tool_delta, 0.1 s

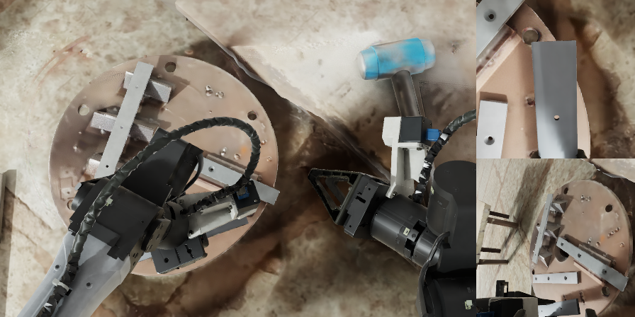R 104 799 193, -68 46 57, 60 80 7, 37. L -57 908 148, 31 95 6, 32 -4 -95, 21. Camera 1049, 0 96 27, 100 0 0

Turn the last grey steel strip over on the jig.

R489515498482491496501 L481491531502492509479
